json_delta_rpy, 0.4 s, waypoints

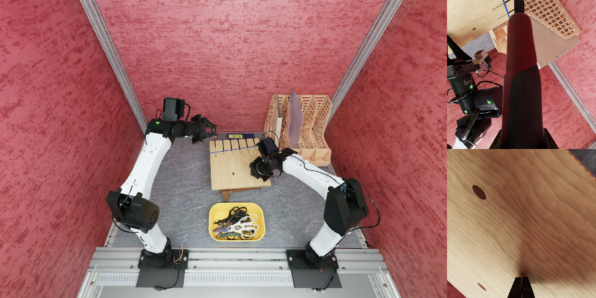R 339 -79 134, 24 36 -90, -67 -61 -43, 0. L 394 96 369, 37 -81 -45, 84 8 54, 31. Camera -121 62 885, 63 0 -77, 0 -100 0

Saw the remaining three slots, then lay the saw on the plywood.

{"right": {"position": {"x": -3.3, "y": -1.6, "z": -10.8}, "rotation": {"roll": -0.9, "pitch": 2.4, "yaw": -0.1}}, "left": {"position": {"x": -4.3, "y": -0.4, "z": -20.4}, "rotation": {"roll": 0.9, "pitch": 3.0, "yaw": 1.0}, "grip": 0.00}}
